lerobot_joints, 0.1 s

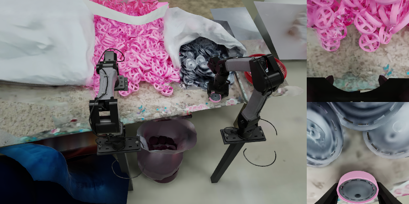R joints 19 92 51 -48 1 34, 240 -225 14, 0 0 -100, -26 -97 1, 64. L joints -2 64 55 -61 0 -1, 239 310 139, 33 1 -94, 0 -100 -1, 84. Camera -520 193 1064, 58 -6 -81, -9 -100 0
{"right_j1.pos": 18.7, "right_j2.pos": 92.5, "right_j3.pos": 51.4, "right_j4.pos": -48.5, "right_j5.pos": 0.8, "right_j6.pos": 33.5, "right_grip.pos": 70, "left_j1.pos": -1.6, "left_j2.pos": 64.5, "left_j3.pos": 55.2, "left_j4.pos": -61.0, "left_j5.pos": -0.1, "left_j6.pos": -1.1, "left_grip.pos": 91}

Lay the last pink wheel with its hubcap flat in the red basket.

{"right_j1.pos": 18.7, "right_j2.pos": 92.5, "right_j3.pos": 51.4, "right_j4.pos": -48.5, "right_j5.pos": 0.8, "right_j6.pos": 33.5, "right_grip.pos": 59, "left_j1.pos": -1.6, "left_j2.pos": 64.5, "left_j3.pos": 55.2, "left_j4.pos": -61.0, "left_j5.pos": -0.1, "left_j6.pos": -1.1, "left_grip.pos": 92}
